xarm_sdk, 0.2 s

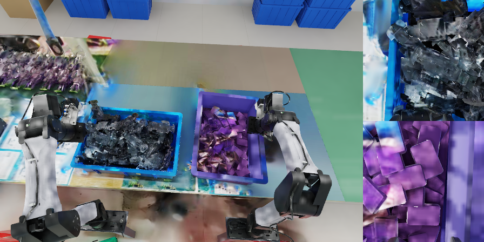R 380 -311 165, 41 7 -91, -6 -99 -10, 44. L 260 374 261, 46 1 -89, 2 -100 0, 37. Camera -101 -8 934, 55 1 -84, 5 -100 2
right.set_servo_cartesian([379.8, -311.2, 165.0, -173.6, -23.5, -5.9])
right.set_gripper_position(410)
left.set_servo_cartesian([260.2, 373.9, 261.4, -180.0, -27.6, 0.9])
left.set_gripper_position(340)

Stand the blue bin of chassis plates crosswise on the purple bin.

right.set_servo_cartesian([368.9, -273.9, 177.3, -174.0, -27.2, -7.3])
right.set_gripper_position(403)
left.set_servo_cartesian([263.3, 382.2, 253.8, -180.0, -32.1, -1.2])
left.set_gripper_position(335)
